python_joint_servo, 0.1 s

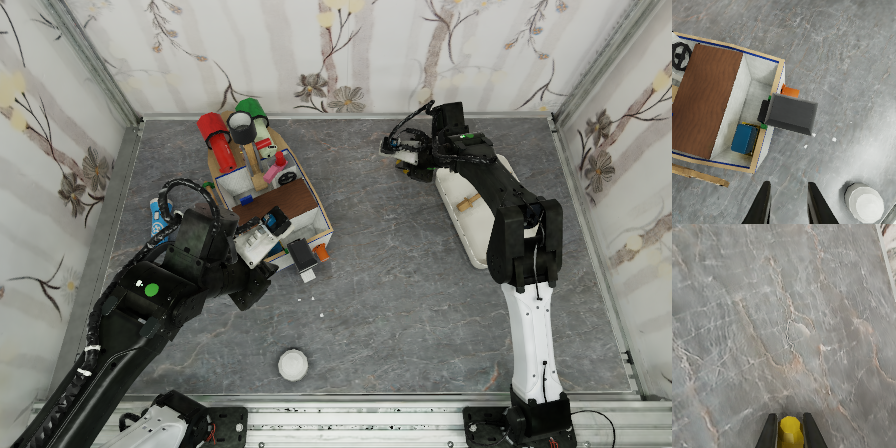R joints 10 145 126 -35 -24 -68, 589 -128 27, 40 50 -77, 92 -18 36, 17. L joints -26 64 64 -53 12 20, 248 153 217, 42 -42 -80, -77 -64 -7, 26. Camera 2 36 858, 45 0 -89, 0 -100 0
right.servo_j([0.182, 2.538, 2.202, -0.607, -0.424, -1.187])
right.gripper.move(0.017)
left.servo_j([-0.454, 1.116, 1.110, -0.931, 0.211, 0.354])
left.gripper.move(0.026)

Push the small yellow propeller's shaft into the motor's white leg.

right.servo_j([0.162, 2.445, 2.102, -0.615, -0.439, -1.210])
right.gripper.move(0.000)
left.servo_j([-0.461, 1.117, 1.111, -0.930, 0.213, 0.356])
left.gripper.move(0.027)
